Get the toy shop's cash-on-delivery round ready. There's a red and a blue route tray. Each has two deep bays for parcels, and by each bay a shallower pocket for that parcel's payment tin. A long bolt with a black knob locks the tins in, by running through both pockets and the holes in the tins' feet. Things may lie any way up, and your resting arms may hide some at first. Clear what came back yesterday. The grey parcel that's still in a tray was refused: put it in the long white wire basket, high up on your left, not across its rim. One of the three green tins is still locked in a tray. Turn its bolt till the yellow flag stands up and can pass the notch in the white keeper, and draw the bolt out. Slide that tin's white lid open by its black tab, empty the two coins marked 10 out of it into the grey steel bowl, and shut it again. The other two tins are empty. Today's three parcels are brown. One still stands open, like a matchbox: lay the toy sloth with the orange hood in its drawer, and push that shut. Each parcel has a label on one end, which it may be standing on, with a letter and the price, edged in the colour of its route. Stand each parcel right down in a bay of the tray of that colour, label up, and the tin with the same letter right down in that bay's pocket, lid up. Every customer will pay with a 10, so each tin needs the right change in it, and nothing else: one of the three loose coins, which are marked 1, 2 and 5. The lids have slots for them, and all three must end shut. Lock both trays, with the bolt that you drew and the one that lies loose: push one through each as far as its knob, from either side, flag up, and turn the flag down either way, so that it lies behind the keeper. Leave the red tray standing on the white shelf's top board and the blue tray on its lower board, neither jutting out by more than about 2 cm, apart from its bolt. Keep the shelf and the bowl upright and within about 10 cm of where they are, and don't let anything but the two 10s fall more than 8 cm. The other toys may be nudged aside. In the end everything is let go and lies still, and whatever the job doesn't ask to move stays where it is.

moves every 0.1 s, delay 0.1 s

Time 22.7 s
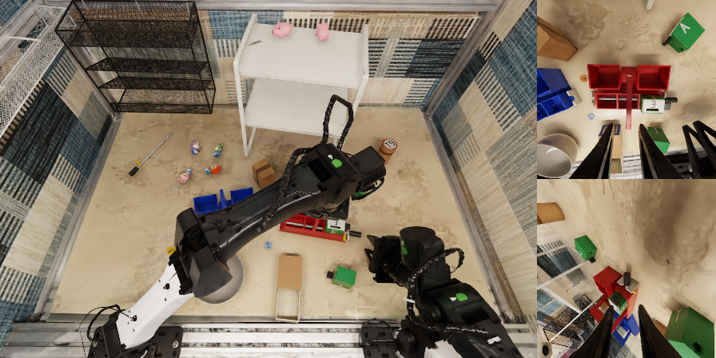C559 R562669306479574564486563423033 L530654322504597525599500483029

R499502510 L508520508
R499503510 L508518510502500497500
R498504510503500501500 L505517509
R497505510503499501500 L503513508501500498500
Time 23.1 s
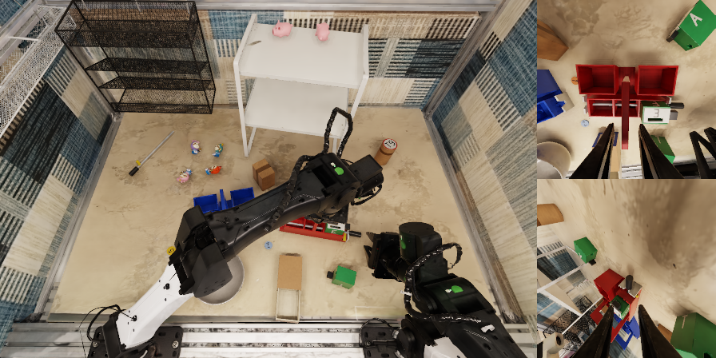C559 R562670309479574564486562423033 L531663322503597524599501483029

R496508509 L501508506
R497513506 L500502506
R497516504 L499500505
R497515504 L500493505
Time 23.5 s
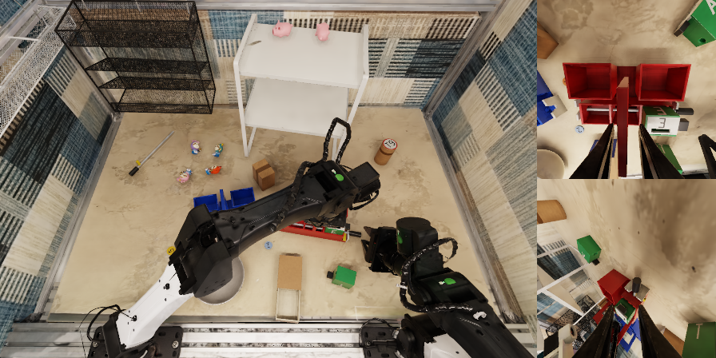C559 R561671312478573565486564424033 L531668322501597523599503483029

R497515504 L502487506502500497500
R497514504 L501487505502500497500
R497514504 L500487505501500497500
R498515503 L500489505
